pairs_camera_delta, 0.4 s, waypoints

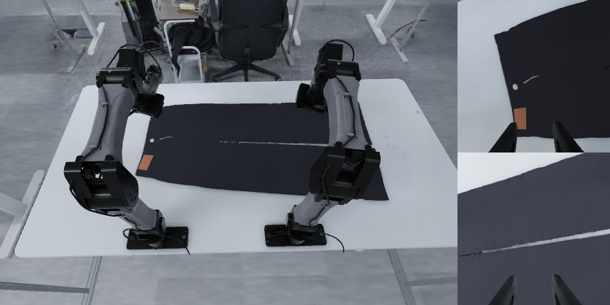R 257 -155 793, 0 11 99, 97 24 -3, 37. L -245 -142 784, 2 9 100, 97 25 -4, 38. Camera 834, -1 -53 -85

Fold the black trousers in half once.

R: position x=-4 y=-65 z=+127 rotation rx=+0.8 ry=+3.8 rz=+27.9 grip=-1 | L: position x=+36 y=-64 z=+132 rotation rx=+1.8 ry=-0.1 rz=+27.9 grip=-2
